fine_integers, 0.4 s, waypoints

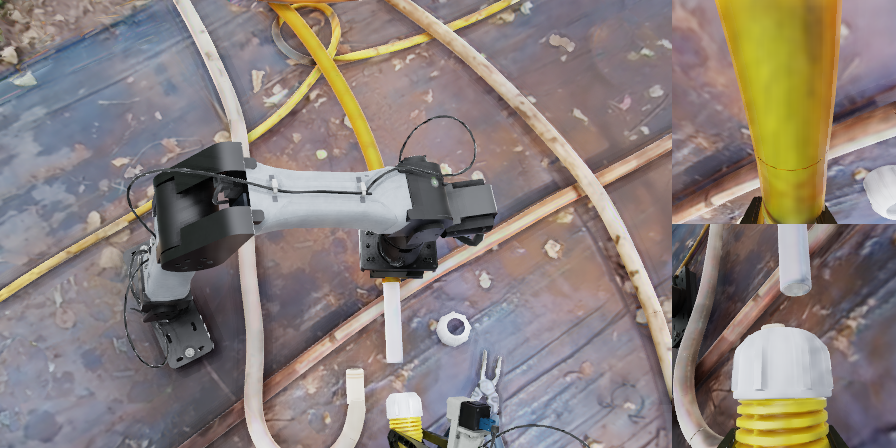R 224 -139 83, -16 80 -58, 73 -30 -62, 42. L 312 74 79, -12 -11 -99, 89 -45 -6, 25. Camera 150 -75 1003, 13 25 -96, 89 -45 0
22421,-13852,8257,-19803,-9675,-2912,4195,31209,7387,7852,26417,16341,-2533,2516

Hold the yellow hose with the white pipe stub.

23259,-12362,8714,-19686,-9768,-3245,6,31430,7078,10126,25789,16034,-2586,0
